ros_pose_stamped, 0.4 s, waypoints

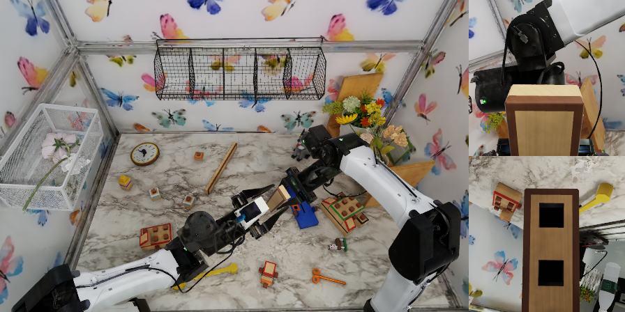R 273 -56 220, -21 74 -64, -79 -51 -33, 31. L 212 -35 332, 47 -85 22, -79 -52 -33, 54. Camera -120 62 867, 65 0 -76, -1 -100 0
right_pose: {position: {x: 0.2725, y: -0.0560, z: 0.2199}, orientation: {x: -0.827, y: 0.373, z: 0.271, w: 0.323}}
right_gripper: {position: 0.0311}
left_pose: {position: {x: 0.2121, y: -0.0350, z: 0.3324}, orientation: {x: 0.475, y: -0.403, z: 0.731, w: 0.278}}
left_gripper: {position: 0.0538}

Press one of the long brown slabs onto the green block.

right_pose: {position: {x: 0.2726, y: -0.0560, z: 0.2199}, orientation: {x: -0.827, y: 0.373, z: 0.271, w: 0.322}}
right_gripper: {position: 0.0159}
left_pose: {position: {x: 0.2123, y: -0.0353, z: 0.3348}, orientation: {x: 0.474, y: -0.403, z: 0.732, w: 0.278}}
left_gripper: {position: 0.0501}
